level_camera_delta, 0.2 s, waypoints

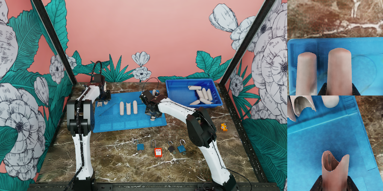R 74 848 556, 6 91 42, 97 4 -23, 30. L -247 849 667, 5 91 41, 99 -10 9, 29. Camera 891, 1 77 64, 100 -1 0

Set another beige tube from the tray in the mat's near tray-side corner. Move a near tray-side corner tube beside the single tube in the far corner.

R503518501498502499479 L501519494495499499480
